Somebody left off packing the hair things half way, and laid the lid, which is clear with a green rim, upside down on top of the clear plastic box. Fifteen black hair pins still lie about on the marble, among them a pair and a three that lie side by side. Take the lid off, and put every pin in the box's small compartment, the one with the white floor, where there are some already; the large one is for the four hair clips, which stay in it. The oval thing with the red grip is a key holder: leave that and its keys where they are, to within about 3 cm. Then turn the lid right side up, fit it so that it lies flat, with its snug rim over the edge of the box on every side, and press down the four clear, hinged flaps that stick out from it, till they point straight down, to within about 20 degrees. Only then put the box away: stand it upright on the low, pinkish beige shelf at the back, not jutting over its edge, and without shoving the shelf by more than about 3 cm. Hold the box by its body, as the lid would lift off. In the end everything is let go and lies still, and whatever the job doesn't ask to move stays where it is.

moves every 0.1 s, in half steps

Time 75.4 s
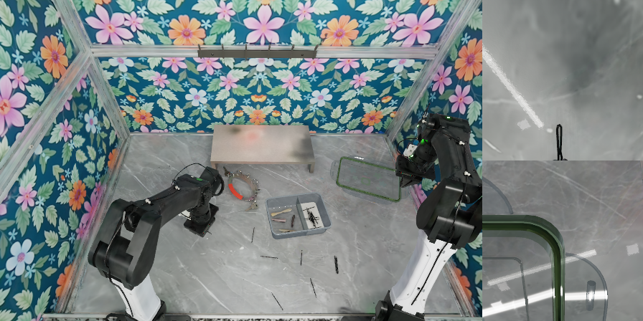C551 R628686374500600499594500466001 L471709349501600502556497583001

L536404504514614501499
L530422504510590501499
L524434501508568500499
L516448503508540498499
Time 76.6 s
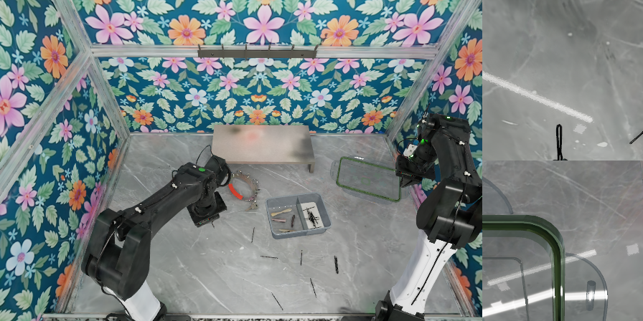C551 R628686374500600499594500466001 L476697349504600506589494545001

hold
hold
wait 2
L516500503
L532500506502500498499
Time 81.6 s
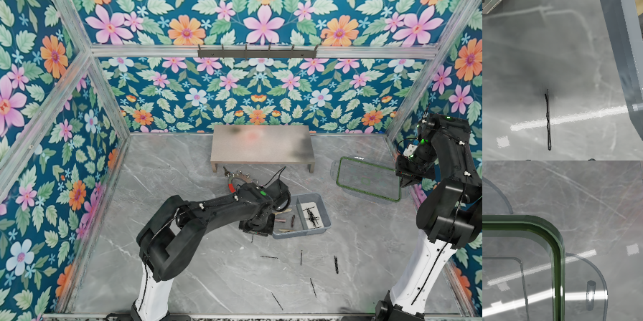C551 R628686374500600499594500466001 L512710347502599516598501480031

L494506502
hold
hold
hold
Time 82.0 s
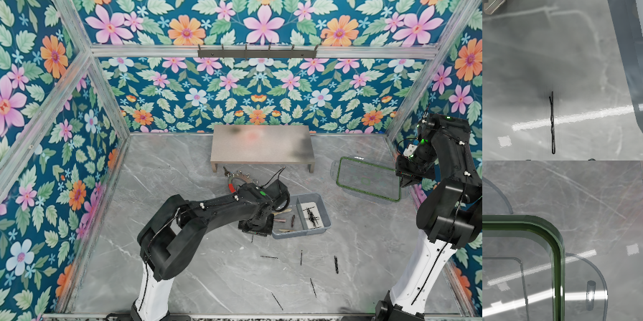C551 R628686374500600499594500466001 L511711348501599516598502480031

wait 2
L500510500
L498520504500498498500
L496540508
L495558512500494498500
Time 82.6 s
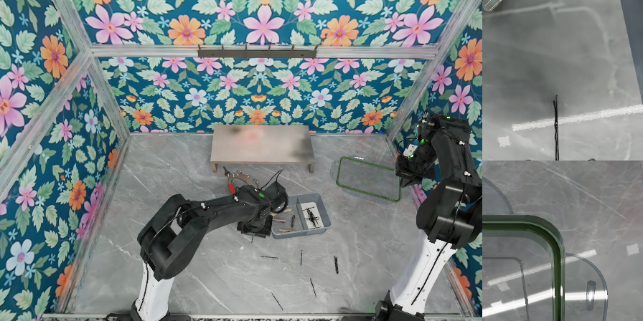C551 R628686374500600499594500466001 L510714348501599516598502481031

L499554512
L505542510
L511518511
L512506509
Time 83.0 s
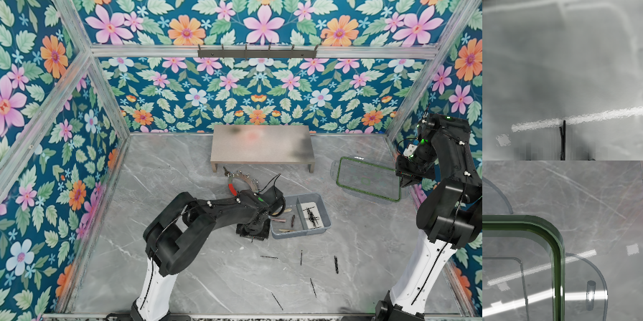C551 R628686374500600499594500466001 L510720349501599515598502482031

L510506507
L504506502
L502504500
L502504500
L502504500
L502504500
L502504500
L502504500
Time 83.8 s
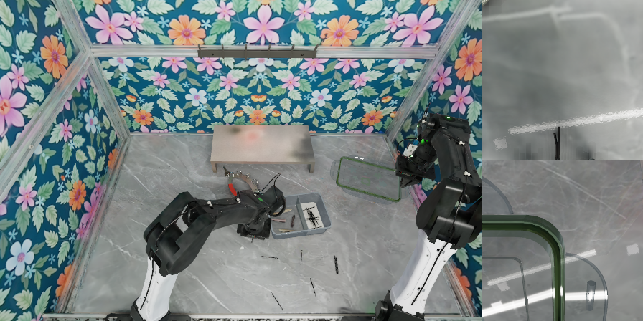C551 R628686374500600499594500466001 L510720349502599516598501482031

L500504500498500500468
L502504500498500500468
L498504498498500502486
L500504494
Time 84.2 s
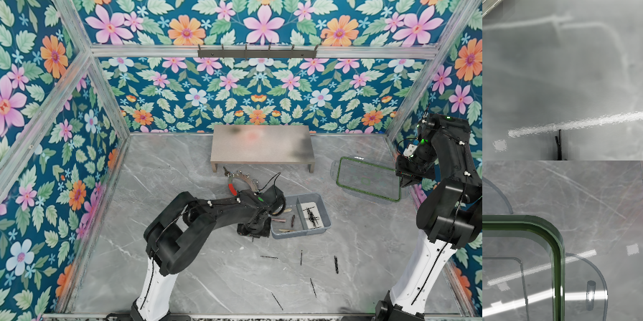C551 R628686374500600499594500466001 L510720350502598518598501482001

L500504494
L500504492
L499492490
L499480488
L499444484490488497499
L499408480484474495499
L505376484481460489499
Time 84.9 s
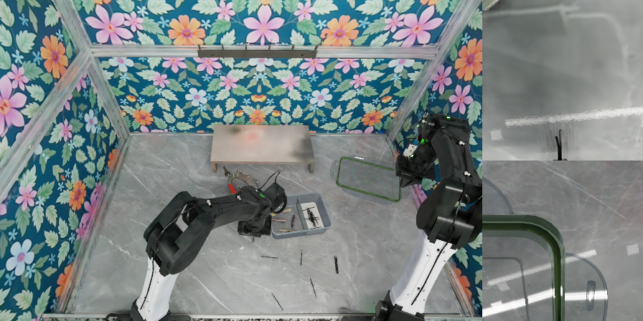C551 R628686374500600499594500466001 L511716349501599513599500489001

L505358486481450485499
L497376484483458489499
L489396479486468493499
L487424475490482495499
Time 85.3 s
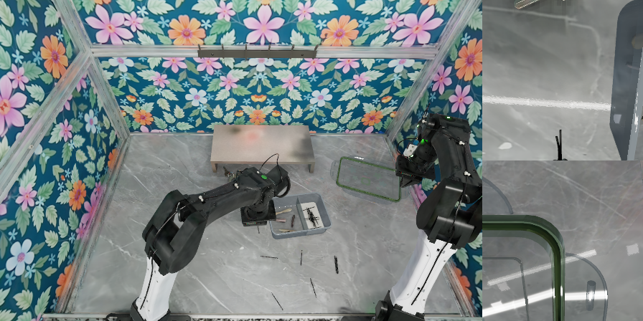C551 R628686374500600499594500466001 L513704350503600506600496509001

L489442477494490496499
L491450483498496496499
L496448492502498494499
L498448496504498492499
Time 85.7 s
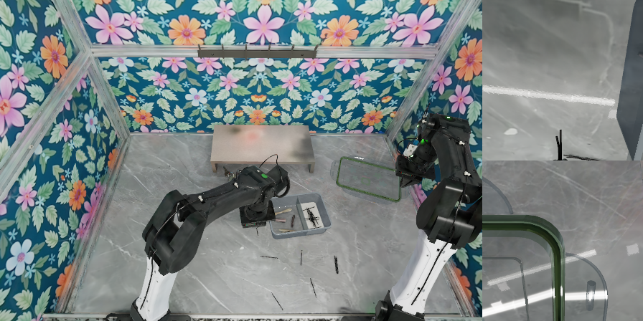C551 R628686374500600499594500466001 L512703348502600503599498512001

L500448498504498492499
L500454498504500492499
L500466500504500494499
L500486498
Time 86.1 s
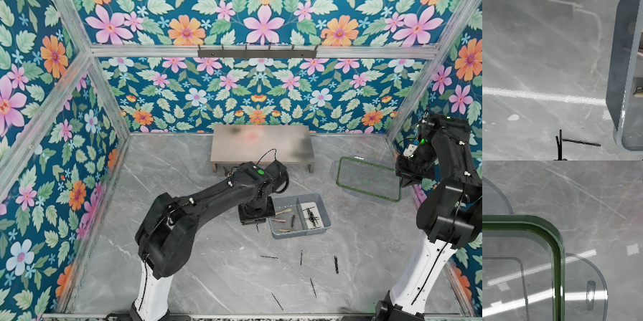C551 R628686374500600499594500466001 L511697348505600505599494513001

hold
L500506500
L502506500
L502506500
L500506500
L500506500
L502506500
L502506500
L502506500
L500506500
L500506500
L500506500
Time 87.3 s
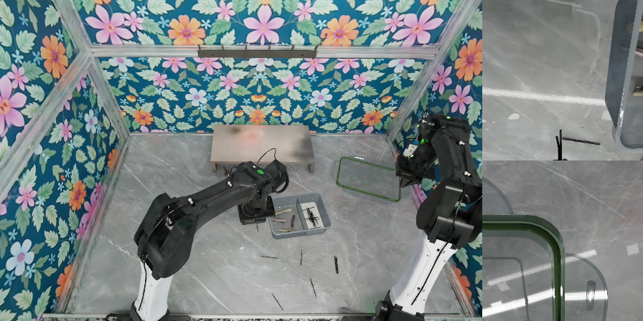C551 R628686374500600499594500466001 L512696348506600505599494512001

L500506500
L498506500
L498506498
L498506498
L514504501500502500499
L528502506
L571496518508504492499
L613484526517506485499
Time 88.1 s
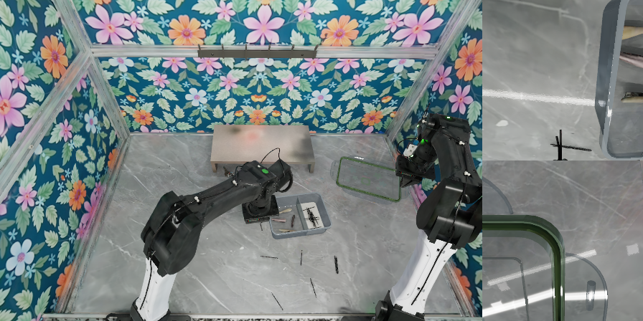C551 R628686374500600499594500466001 L517697350507600506599493512001

L651476531527510476499
L670472540536512468499
L670476548536510468499
L665478553536506470499
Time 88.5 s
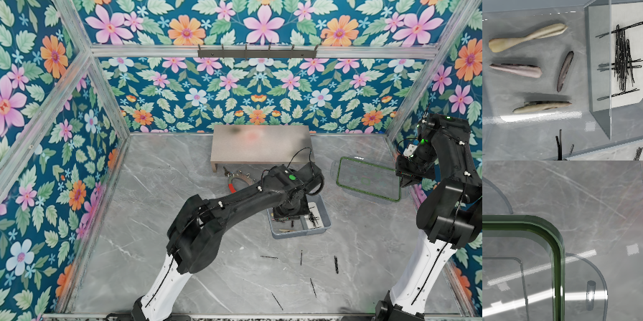C551 R628686374500600499594500466001 L542696353521596518598478502001

L637502552527502478499
L610524546521500485499
L572562538512498493499
L550586535510498495499
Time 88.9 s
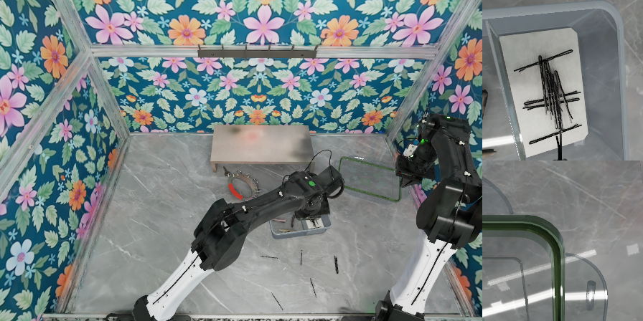C551 R628686374500600499594500466001 L558704359527593524596472499001

L532574528508498494499
L529554524508498494499
L523522521510498493499
L519502519510498493499
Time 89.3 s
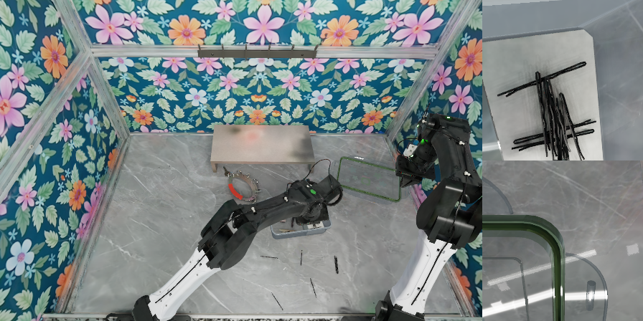C551 R628686374500600499594500466001 L560714360527593524596472499001

L515492515508498492514
L511490513508498494513
L507478510506498496511
L504464508506500496500
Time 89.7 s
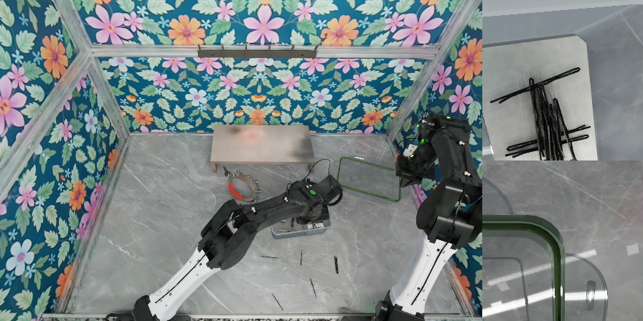C551 R628686374500600499594500466001 L561714361528593525596471499011

L498424502506500498500
L492384496506500498500
R494500498 L477350489505498486500
R488498495502498500499 L459334480503498476500
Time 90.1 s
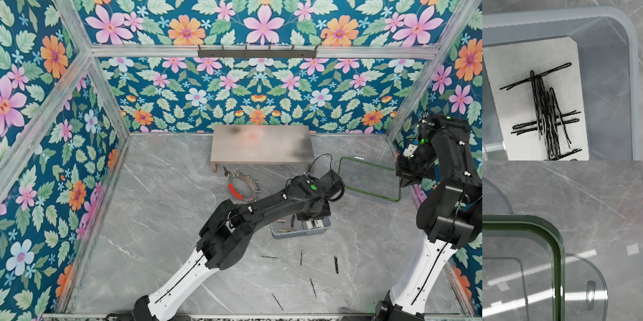C551 R628686374500600499594500466001 L559706359528593525596471499011

R469498488502492500499 L424340468501500454540
R451492483502488500499 L412354467502502432540
R425478482506482500499 L395378474509508408539
R407470481508478502499 L411386487522512391520
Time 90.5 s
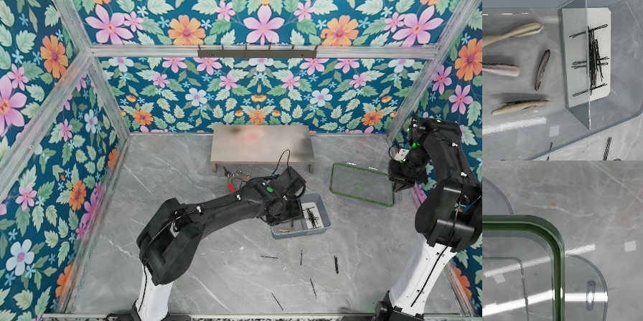C551 R620687370499600496596500472001 L535695350547586521587451504063

R397472474508474504499 L423384486541524382511
R393478472508474504499 L435372484557536381500
R392482470506474506499 L433358482576544390500
R390484470506474506499 L425348478590550399500
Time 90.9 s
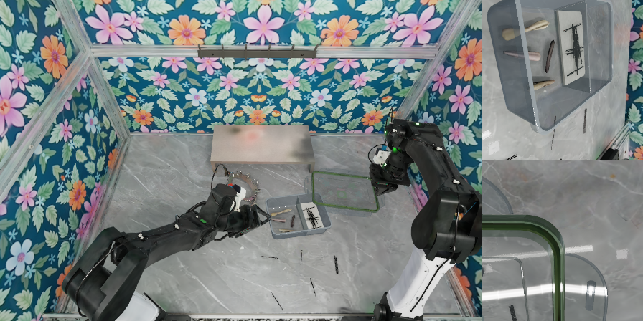C551 R603684365498600497599501488001 L513692346580553527556418494068

R389484472506476506499 L424348470593550419500
R390486468506478508499 L422356462592548437500
R390486468506478508499 L446372459579542456500
R390486468504478508499 L464398458566536472500
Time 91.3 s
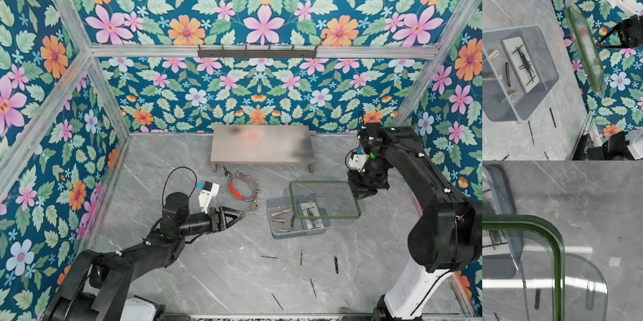C551 R585682360496600498600504504001 L499680345594520529530412464068

R394486468504478508499 L490424463549528483500
R396488468502480508499 L502446470535522490500
R412490469502484508499 L503460480526516493500
R425490472502488506499 L503466488524510495500
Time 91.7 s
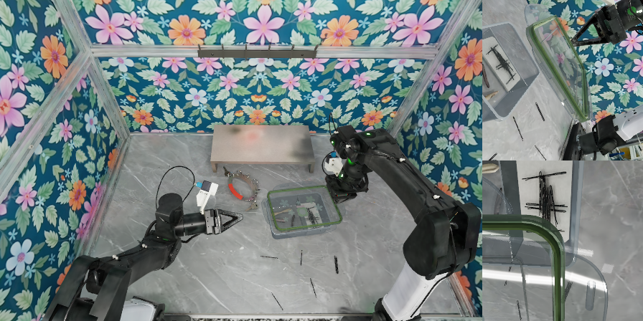C551 R569681356494600498598506518001 L498676341597514522523414455068

R449492479502494506499 L500466492522508495500
R465492484502496504499 L500468494522506495500
R480494491 L500472494518506497500
R488494493 L500480496512504497500
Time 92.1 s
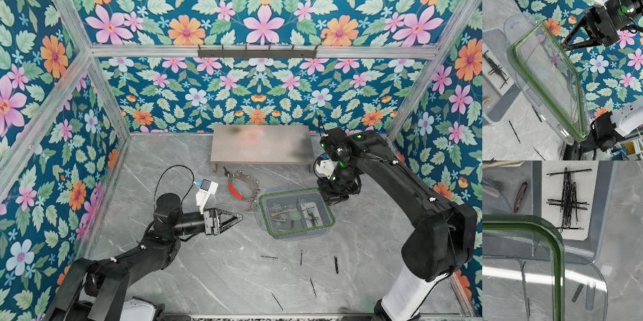C551 R564680354494600498598506521001 L498673340597511520520417448068

R492494494 L500490500506502498500
R494494496 L500494502
R494494496 L500498504
R494494496 L502500504
